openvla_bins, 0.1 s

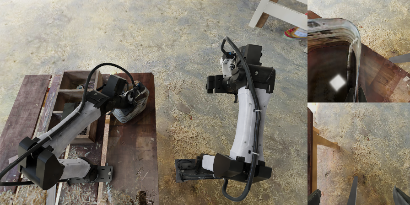R 263 -64 678, -2 0 100, 100 -1 2, 92. L -88 6 798, 46 7 88, 58 73 -36, 4. Camera 866, 0 -47 -88

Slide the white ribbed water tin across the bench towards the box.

128 128 128 128 128 128 255 127 138 125 128 128 128 0
